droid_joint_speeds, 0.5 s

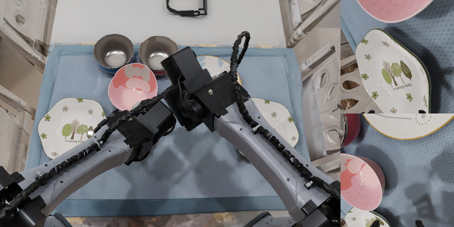R joints 34 86 74 -54 3 87, 300 -42 171, 36 18 -92, -74 -54 -40, 31. L joints -44 88 57 -59 -41 -1, 258 135 109, 45 47 -76, -51 -56 -65, 38. Camera -1 0 850, 38 -3 -92, -1 -100 3

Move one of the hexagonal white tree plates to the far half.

[0.00, 0.00, 0.00, 0.00, 0.00, 0.01, 0.68, -0.21, 0.17, -0.04, -0.11, -0.06, -0.41, 0.59]
